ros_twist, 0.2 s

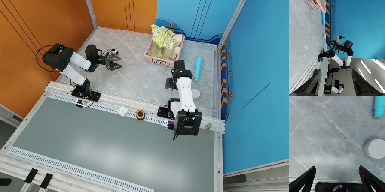R 146 -286 97, 39 1 -92, 6 -100 1, 91. L 192 101 173, 6 -100 0, 4 0 100, 65. Camera -461 -240 888, 52 14 -84, 26 -97 0

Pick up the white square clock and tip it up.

right_twist: {linear: {x: -0.034, y: 0.094, z: 0.004}, angular: {x: 0.03, y: 0.05, z: 0.41}}
right_gripper: {position: 0.092}
left_twist: {linear: {x: 0.001, y: -0.002, z: -0.001}, angular: {x: 0.00, y: 0.00, z: 0.00}}
left_gripper: {position: 0.065}
